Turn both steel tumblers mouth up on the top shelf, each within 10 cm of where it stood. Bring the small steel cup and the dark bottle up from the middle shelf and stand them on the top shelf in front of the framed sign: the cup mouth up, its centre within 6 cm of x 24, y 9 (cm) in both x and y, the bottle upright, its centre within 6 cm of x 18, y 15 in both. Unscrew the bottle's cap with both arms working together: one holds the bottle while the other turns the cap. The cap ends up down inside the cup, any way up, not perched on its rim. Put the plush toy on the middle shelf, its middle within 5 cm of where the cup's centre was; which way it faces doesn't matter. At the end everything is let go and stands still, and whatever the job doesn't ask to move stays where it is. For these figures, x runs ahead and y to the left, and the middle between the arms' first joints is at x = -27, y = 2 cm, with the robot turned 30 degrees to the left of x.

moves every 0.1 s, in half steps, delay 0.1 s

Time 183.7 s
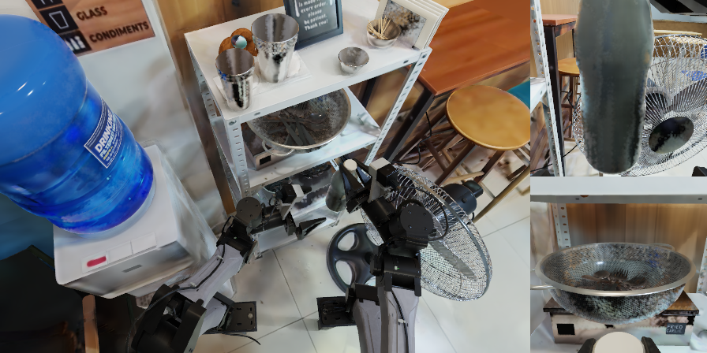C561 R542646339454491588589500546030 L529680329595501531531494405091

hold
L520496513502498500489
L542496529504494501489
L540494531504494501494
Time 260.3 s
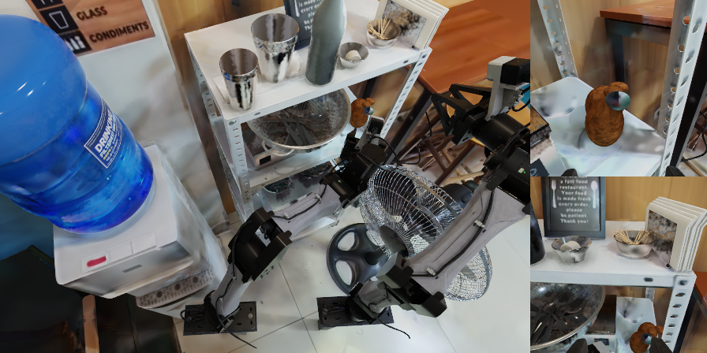C561 R581607355454509588589500546042 L567673383532516593594505467057

L502506502
L502506502
L502506502
L502506502
L502506502
L502506502
L502506502
L502506502
L502504502
L502506502
L502506502
L502504502
L502504502
L502504502
L502504502
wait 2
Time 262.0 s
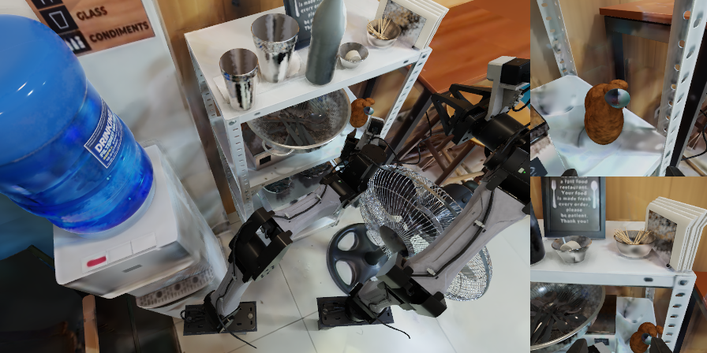C561 R581607355454509588589500546042 L567674383532517593594505467057

L500496500
L500496500
L500496500
hold
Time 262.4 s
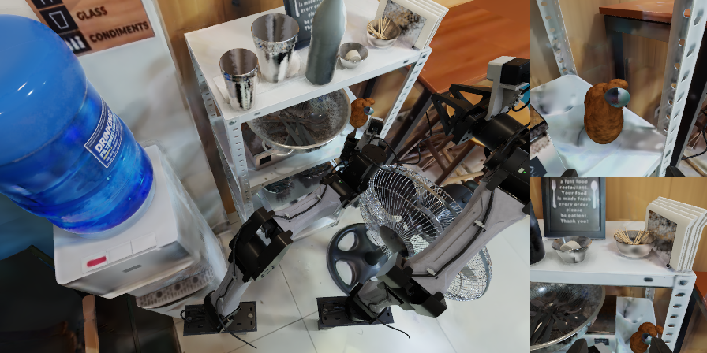C561 R581607355454509588589500546042 L567674383532517593594505467057

L500496500
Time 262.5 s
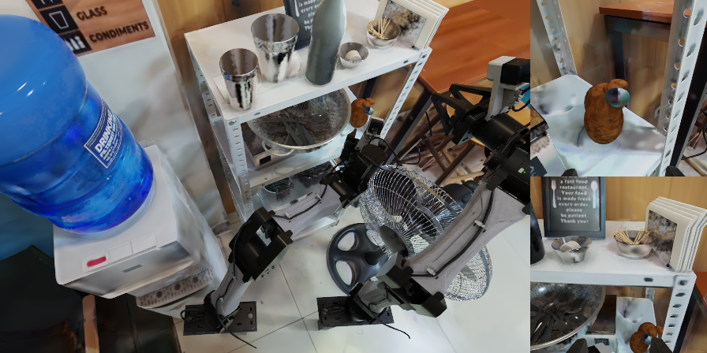C561 R581607355454509588589500546042 L567674383532517593594505467057

done
